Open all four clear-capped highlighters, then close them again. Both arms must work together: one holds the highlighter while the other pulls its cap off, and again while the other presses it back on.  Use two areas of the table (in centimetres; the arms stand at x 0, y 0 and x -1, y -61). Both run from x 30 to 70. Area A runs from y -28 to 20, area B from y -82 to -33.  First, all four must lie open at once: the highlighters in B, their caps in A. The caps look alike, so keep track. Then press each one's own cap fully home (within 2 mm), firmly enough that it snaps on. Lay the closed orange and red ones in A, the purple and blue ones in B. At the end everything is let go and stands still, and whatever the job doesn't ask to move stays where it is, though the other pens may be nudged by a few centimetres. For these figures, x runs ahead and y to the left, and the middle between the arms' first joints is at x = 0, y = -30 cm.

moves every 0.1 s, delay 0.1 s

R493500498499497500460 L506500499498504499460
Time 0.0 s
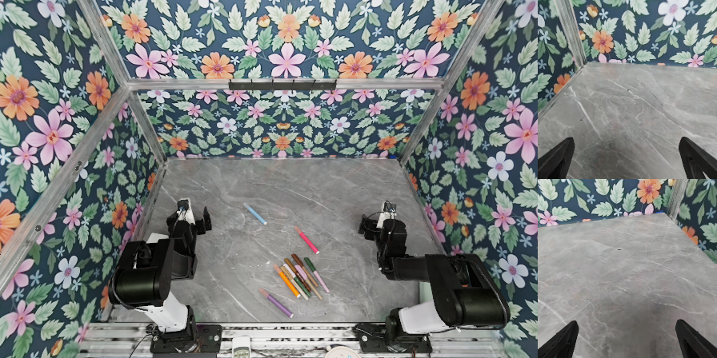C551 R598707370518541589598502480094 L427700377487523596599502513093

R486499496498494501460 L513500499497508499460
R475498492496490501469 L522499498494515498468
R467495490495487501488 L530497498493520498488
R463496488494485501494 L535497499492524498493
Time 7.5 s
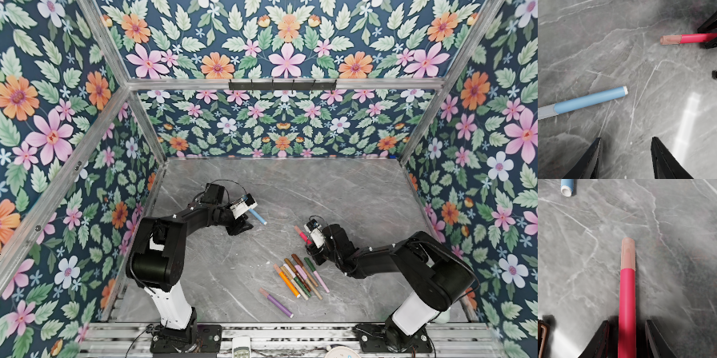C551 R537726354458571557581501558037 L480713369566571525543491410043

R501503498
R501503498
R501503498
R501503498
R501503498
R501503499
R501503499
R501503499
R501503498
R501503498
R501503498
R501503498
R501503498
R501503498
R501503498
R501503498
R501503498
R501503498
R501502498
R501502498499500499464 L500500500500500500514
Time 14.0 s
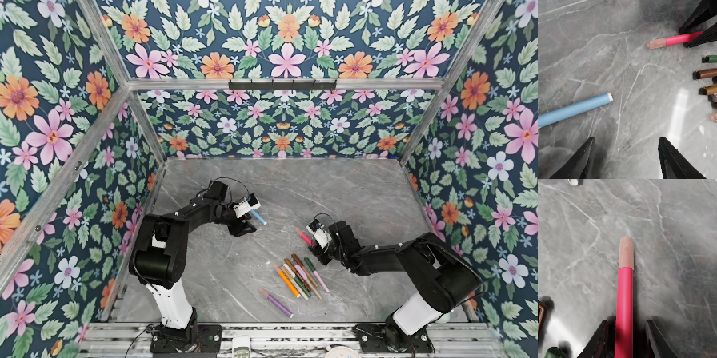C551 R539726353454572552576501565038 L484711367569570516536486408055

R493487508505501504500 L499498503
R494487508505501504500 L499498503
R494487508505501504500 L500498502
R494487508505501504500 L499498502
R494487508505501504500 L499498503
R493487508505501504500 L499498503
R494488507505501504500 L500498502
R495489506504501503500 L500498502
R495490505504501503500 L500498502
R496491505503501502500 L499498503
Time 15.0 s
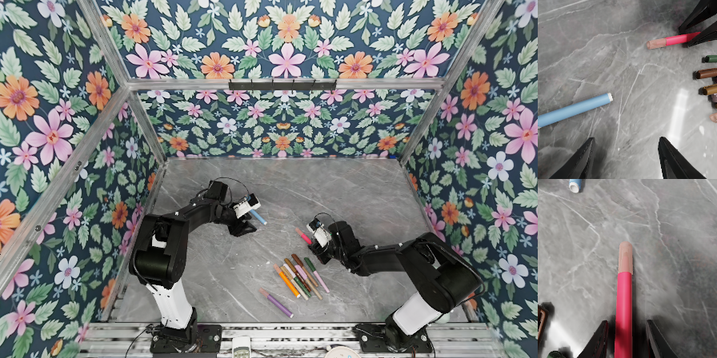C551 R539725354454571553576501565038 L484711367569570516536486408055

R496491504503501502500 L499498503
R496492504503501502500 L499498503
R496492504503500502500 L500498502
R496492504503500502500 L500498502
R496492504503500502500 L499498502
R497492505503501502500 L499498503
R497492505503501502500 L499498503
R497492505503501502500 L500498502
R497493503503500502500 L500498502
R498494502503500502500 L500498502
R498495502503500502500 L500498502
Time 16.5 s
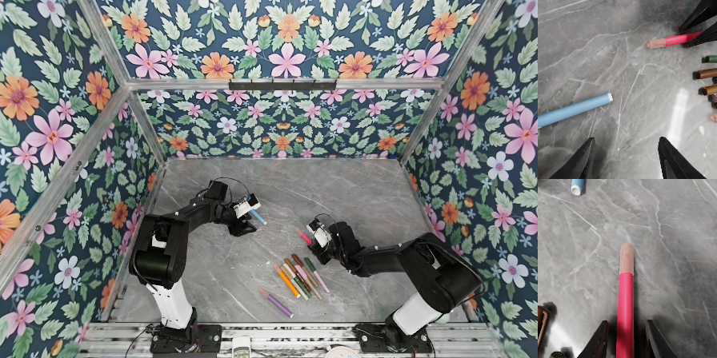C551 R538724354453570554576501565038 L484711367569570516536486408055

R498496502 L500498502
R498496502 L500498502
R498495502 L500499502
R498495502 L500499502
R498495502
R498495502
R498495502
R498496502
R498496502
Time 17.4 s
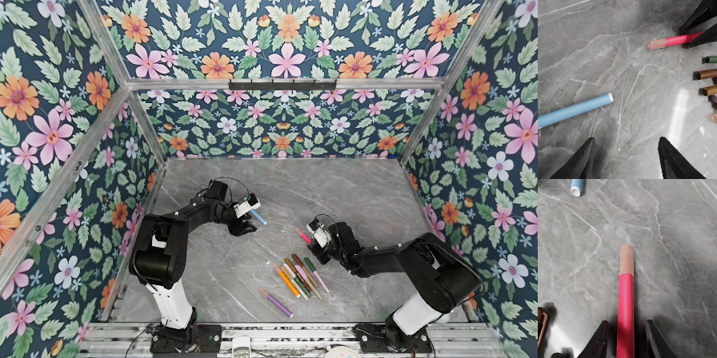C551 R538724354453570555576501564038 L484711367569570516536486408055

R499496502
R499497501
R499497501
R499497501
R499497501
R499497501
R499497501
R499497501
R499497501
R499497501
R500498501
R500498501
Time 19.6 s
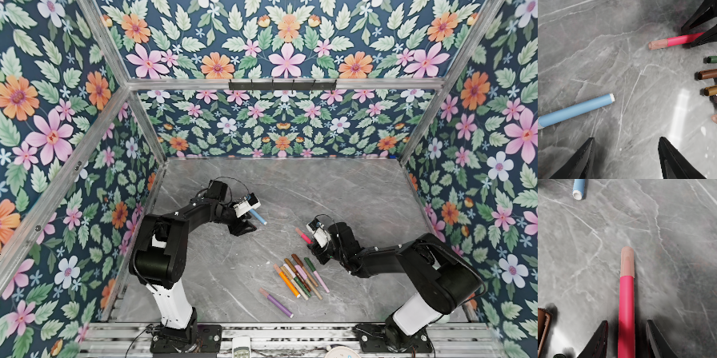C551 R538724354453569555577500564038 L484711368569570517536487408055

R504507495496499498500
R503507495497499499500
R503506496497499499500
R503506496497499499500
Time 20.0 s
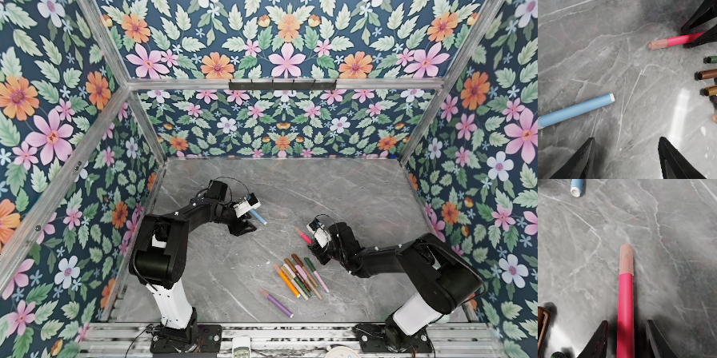C551 R539724354454570555577501564038 L484711368569570517536487408055

R503506496497499499500
R503506496497499499500
R503506496497499499500
R503506496497499499500
R502505496497499499500
R501505496
R500504497
R500503498
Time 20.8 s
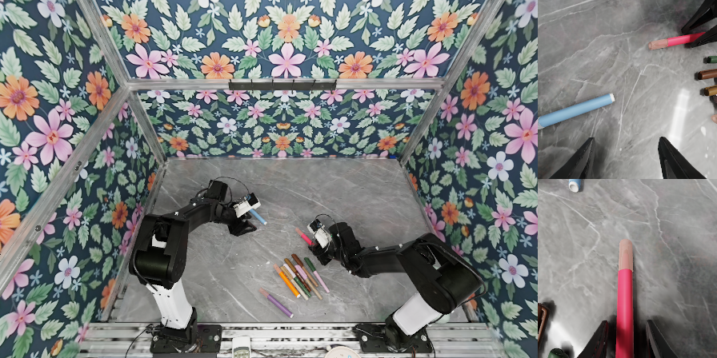C551 R539725353454571553577502564038 L484711368569570517536487408055

R500502498
R500502499
R500502499
R500502499
R500502499
R500502499
R500502499
R500502499
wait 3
R500501499500499499462
R500501500500499500462
R500501500500500500485
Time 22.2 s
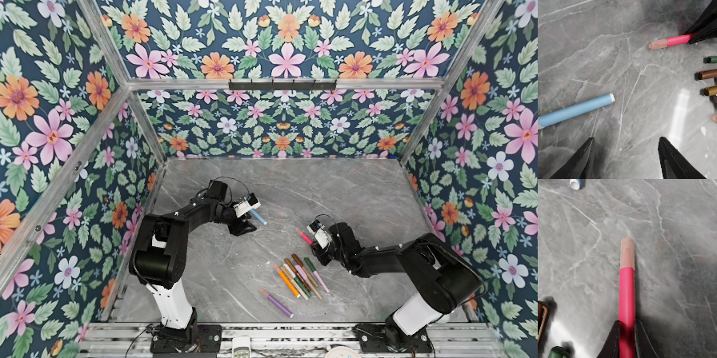C551 R539725353454571553576502565015 L484711368569570517536487408056

R500501500500500500487
R500501500500500500487
R500501500500500500487
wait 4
R499486502502500501490
R498471503504500502490
R498469503504500502490
R497459504504498502490 L500499500
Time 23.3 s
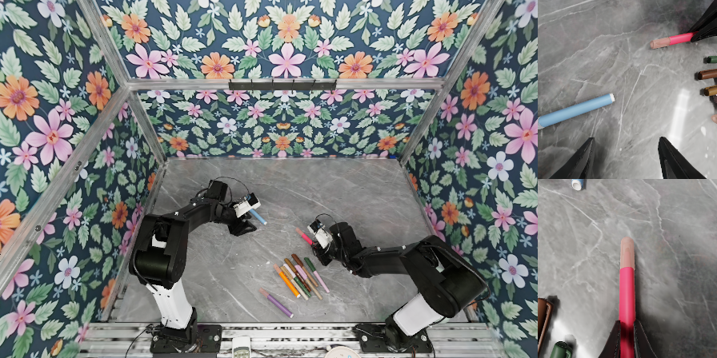C551 R539723352453571553576502565014 L484711368569570517536487408056

R496456504502496500490 L501499499
R494457505503489498490 L502498498499502499500
R491461505504483497490 L503496498499503499500
R490475501503478495490 L504494497498504498500
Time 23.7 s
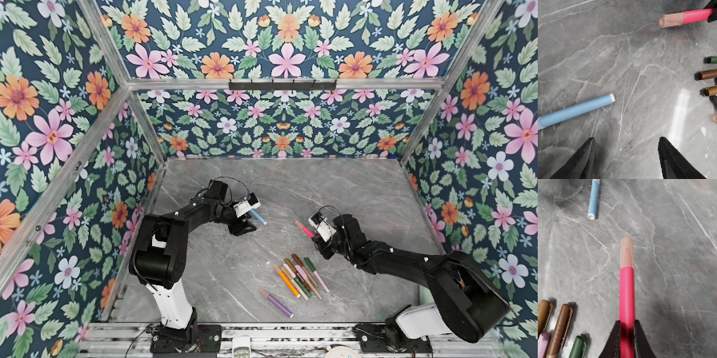C551 R538711354450568553573499569014 L484710368569570517536487408056

R489484498503475494490 L506495493497506498500
R487485499505473496490 L509495489495508497500
R486485500506472497490 L511495487493509496500
R485485501506472498490 L515494484492511496500
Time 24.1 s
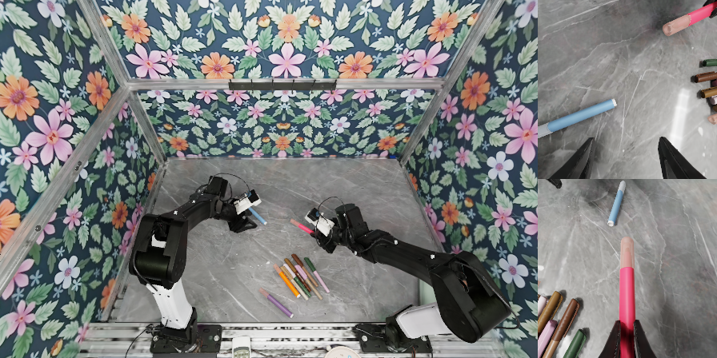C551 R536706355443569544556494583014 L485707369570570516533488406056

R483483501507471499490 L517494481491513495500
R482483500508471500490 L520492478489515495500
R483485499508471500490 L521491476488517495500
R483489498507472500490 L528496472487518496500
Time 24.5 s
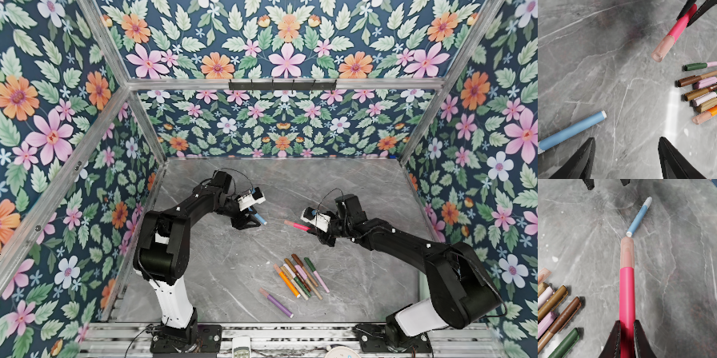C551 R532703357434568533533487594014 L489702368573568506522484404056

R483492498507473500490 L532502467486519497500
R486493496505480501490 L526507469487514498500
R487499494503485500490 L521514474490510499500
R488503494502489500490 L515516480492506500500
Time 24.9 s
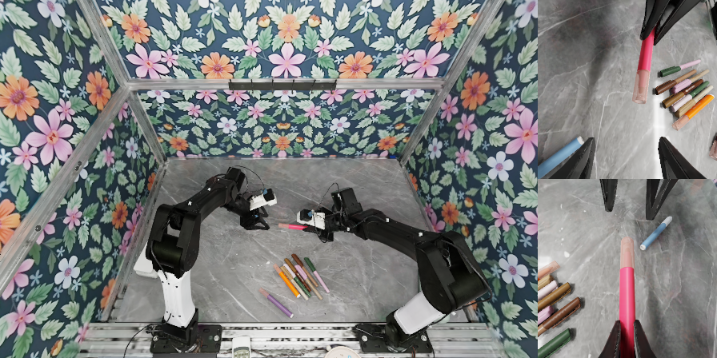C551 R529702358429567522511480597014 L498701362573567489506477403056

R487506497502491500490 L515518484494504500500
R486505497502493500490 L514520485494503501500
R486501499502494501490 L512520486495502501500
R487498500503495501490 L508520487494501502500
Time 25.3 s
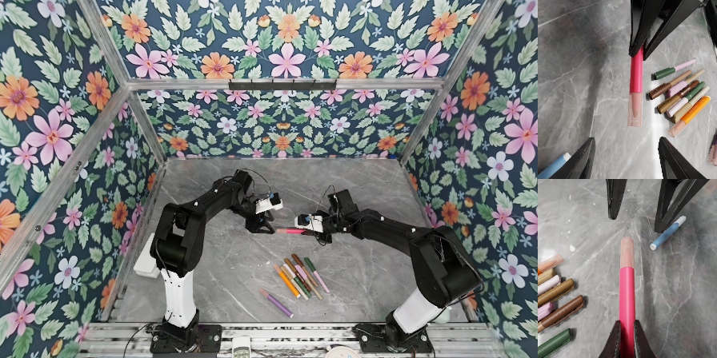C551 R527706356429568517504479598014 L503703360573567486502477403056

R489499501502497501490 L505521489494501502500
R490499501502498501490 L505521490494501503500
R490501501 L504522489494501503500
R491503501501499500490 L504521488495500504500
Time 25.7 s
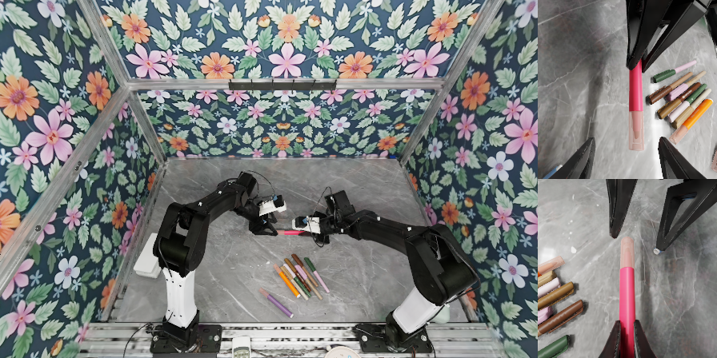C551 R525707356428568516501478597014 L505705359573567485501477403056

R493503500 L502519489495500504500
R496502500 L500517490495500503500
R497501501 L499515491495500503500
R498500501 L498515491495500503500
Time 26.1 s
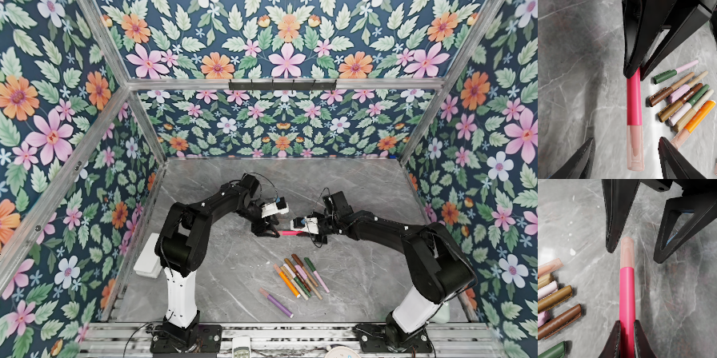C551 R524708356428567516500477597014 L507707358572568484501477403056

R498500500 L497515491494500503500
R498500500 L497515490494500503500
R498501500 L497515490494500503500
R498501500 L497514490494500503500
R498500500 L497514490494500503500
R498501500 L497514490494500503500
R498501500 L497514490494500503500
R498501500 L497514490494500503500
R498501500 L497513490495500503500
R498501500 L498510492496500502500
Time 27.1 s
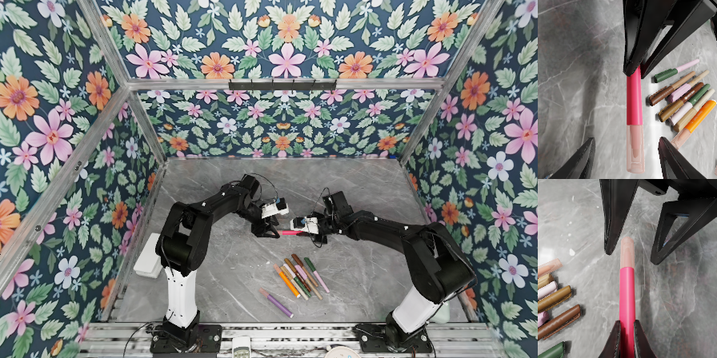C551 R523708356428567516500477597014 L507708358571568483501475403056

L499505495
L500502498
R499498501 L500501498
R499498501 L500501498
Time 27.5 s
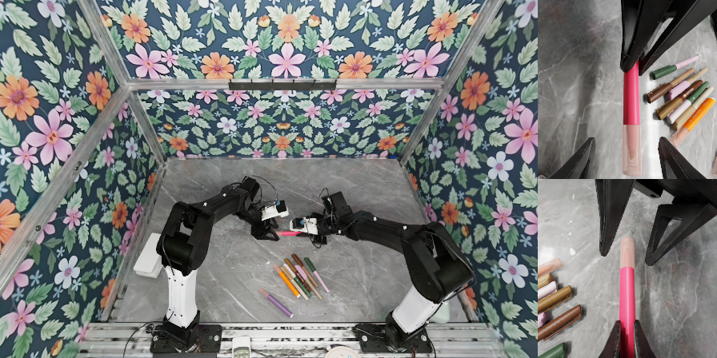C551 R523709356428568516500477597014 L506710356570569482502473404056

R499498501 L500501498
R499498501 L500501498
R500498501 L500501498
R500498501 L500501498
R500498501 L499501498
R499498501
R499498501
R500498501
R500498501
R500498501 L500500500500500500460
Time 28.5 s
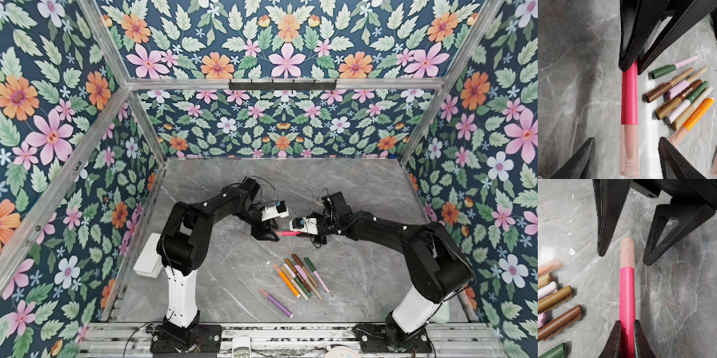C551 R523709356429568516500477597014 L506710356570569482502473404056

R499498501 L500500500500500500460
R499498501 L500500500500500500463
R499498500 L500500501500500500483
R499498499 L500500501500500500486
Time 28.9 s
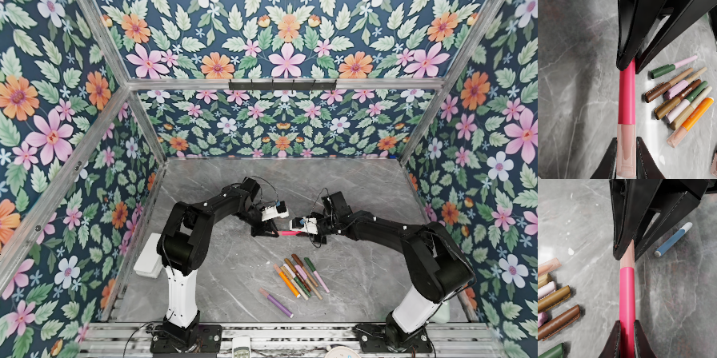C551 R523709356429568517500477597014 L506710356570569481502472404014

L500500501500500500486
L500500501500500500486
R504500500500500499490 L495501501
R509501500499501498490 L491502501499499502490
R515503500499502498490 L486503500499499503490
R519505500498502497490 L482505500499499503490
R525507500498503496490 L477506500498498504490
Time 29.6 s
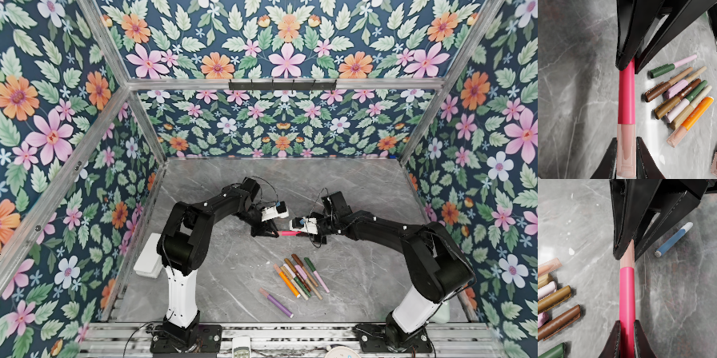C551 R523709356429568516500477597014 L506710355570569481501473404014

R530508500498503494490 L472507500498497506490
R535510500498504493490 L466509500497497507490
R540512500497506492490 L461511499497496509490
R543514499497506490490 L458511499497496510490
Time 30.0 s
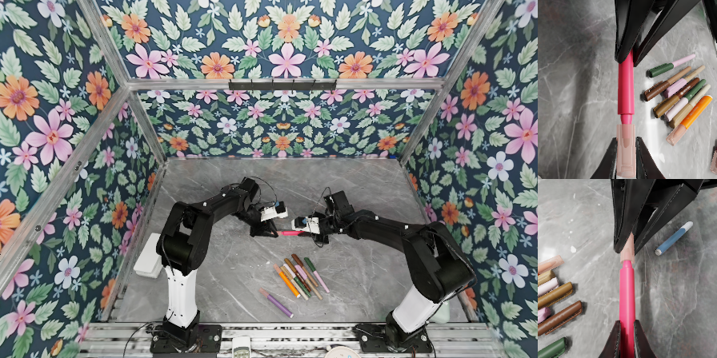C551 R527709357429569516501479598014 L503711356570569481502472404014

R532510494499503492490 L471506495498499507490
R527505495498503495490 L477500501501498503490
R528502500498505498490 L477497509504495501490
R535500509497509500490 L468495519506490499490
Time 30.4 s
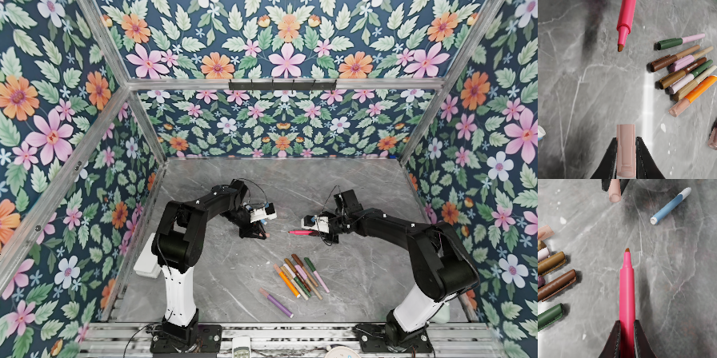C551 R536712359435574518507481598014 L494715356566573481508468406014

R539498513496511502490 L463491527509487498490
R528497508497507502490 L473488524509490498490
R525495510496507504490 L474484526511490498490
R525494512496508506490 L473483529512489498490
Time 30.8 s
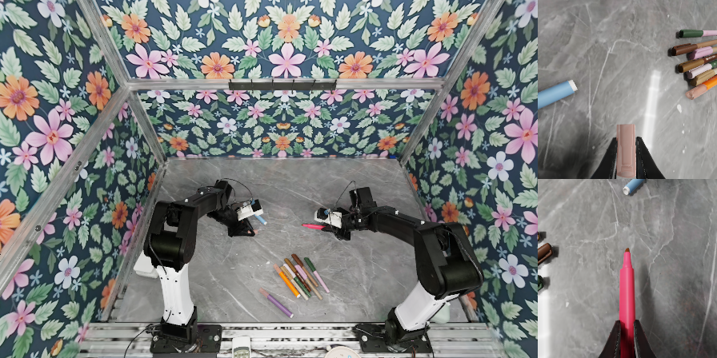C551 R548712364438575525520484597014 L483716361567573490520469407014

R519495509496506506490 L479485523510491498490
R525498510495508506490 L473485527511488498490
R526499511493509507490 L471485529511487498490
R519499508494507506490 L476484524510489498490
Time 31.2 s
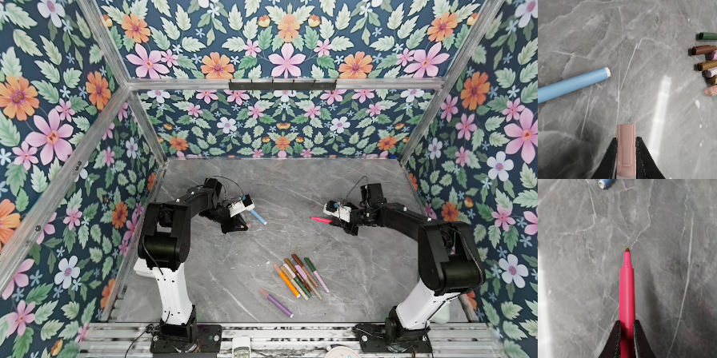C551 R557711369438573530529486595014 L476716367568573501529474408014

R523498511494509507490 L472482528511488499490
R525498512494510508490 L471482530512487499490
R518498508495508507490 L477483525511490499490
R524498511495510507490 L472483528512488500490
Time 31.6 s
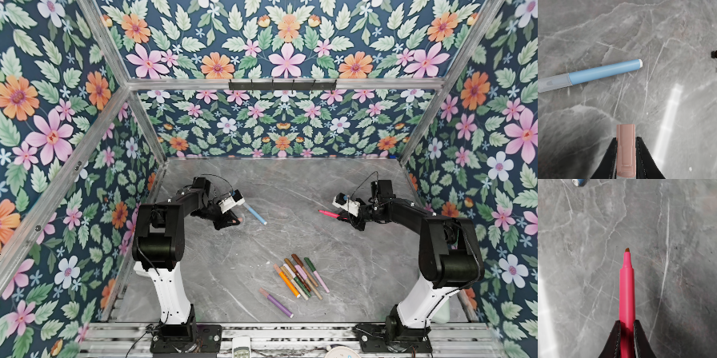C551 R565711375439572534540491591014 L468716373568572513540478411014

R525497512494510508490 L469482530512487500490
R519497510495508508490 L474483526511490500490
R524499512495509508490 L470483529512488501490
R525501512495510509490 L468485532513487502490
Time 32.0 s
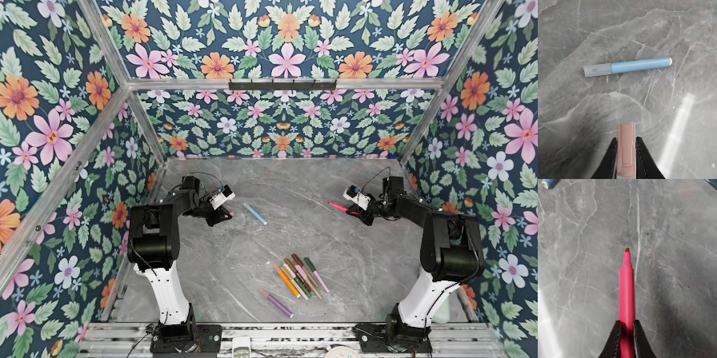C551 R574710381441570539551495586014 L460715379566571524550482415014

R518501509496508508490 L474486527511489502490
R520508511496509507490 L471494529511488503490
R519511512497509507490 L471500529511488503490
R515510512498507506490 L475502526510490503490
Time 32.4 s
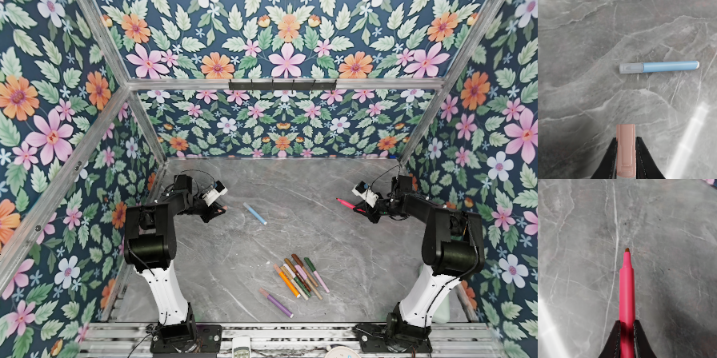C551 R582712385442570543560501580014 L453715386562570535559488420014

R508514508499505504490 L482510520507493504490
R501515504 L490515515506496504490
R498517503501500501490 L495516512505497504490
R498519500 L496514511505498504490
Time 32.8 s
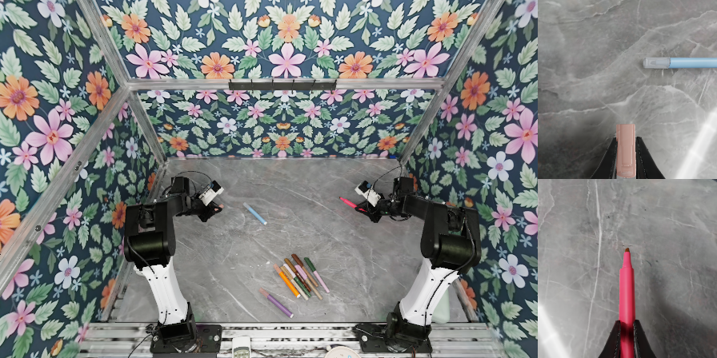C551 R585716388444569545565503576014 L449719389558571541564492423014

R497519497499500500490 L496509511505498503490
R496518495 L497505511506499503490
R495517493498499499490 L499504510505499503490
R496518493 L500505509505500503490
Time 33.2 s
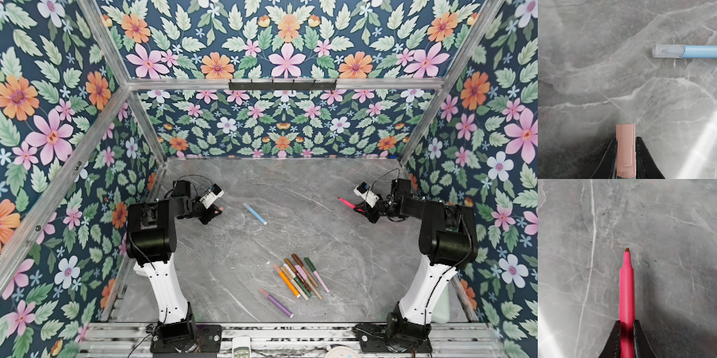C551 R585719389444568546565502576014 L448724390556572542565494424014

R497518493 L501505508504500502490
R498519492 L500506508504500502490
R498517492 L500503507504500502490
R498514492 L499502506503499502490
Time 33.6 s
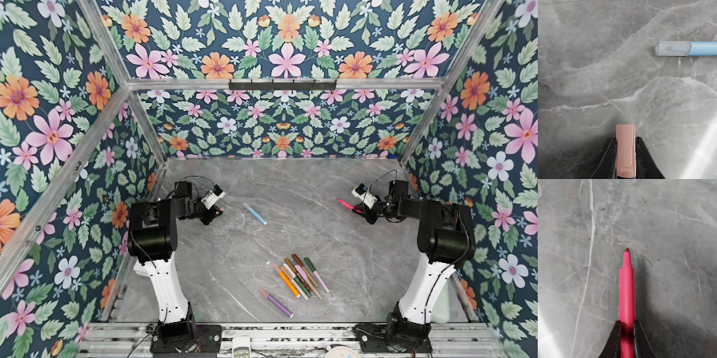C551 R584722389444569546564502576014 L449726391555572543565495424014

R498511492 L499502504503499502490
R498509492 L499502504
R498510491 L499503503
R498510491497500499490 L499503502
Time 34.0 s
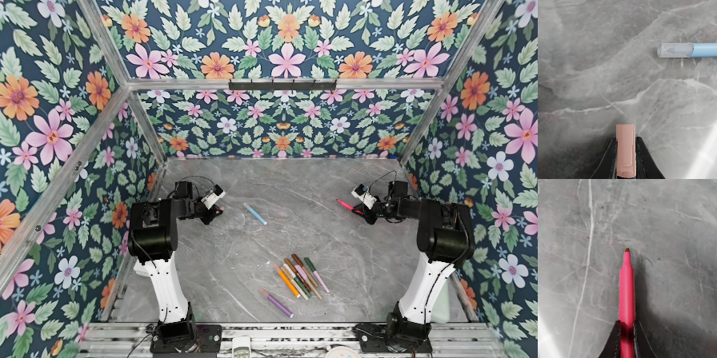C551 R584723390444569546564501576014 L449726391555571544565497424014

R498510491497500499490 L499502502
R498510491497500500490 L499502502
R499509491497500500490 L499502502
R499509491497500500490 L499503501
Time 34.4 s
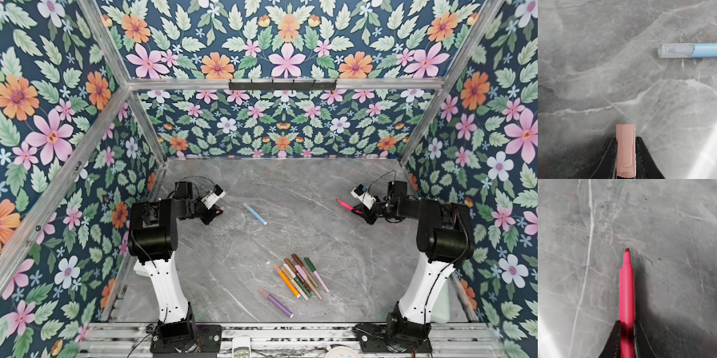C551 R584723390444569546564501576014 L449726392555571544565498424014

R499509491 L499503501
R499509491 L499502502
R499509491 L499502501
R499508492 L499502501
R500505495 L499502501
R500503497 L499502501
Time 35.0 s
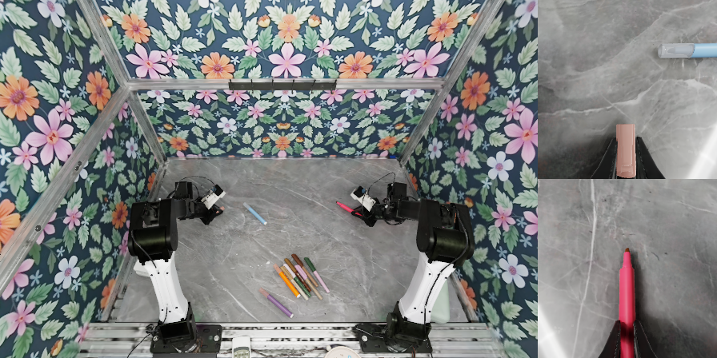C551 R584724388444570545565503576014 L449726392555571544565498424014

R500502499 L499503501
R500502499 L499502501
L499502500
L499502500
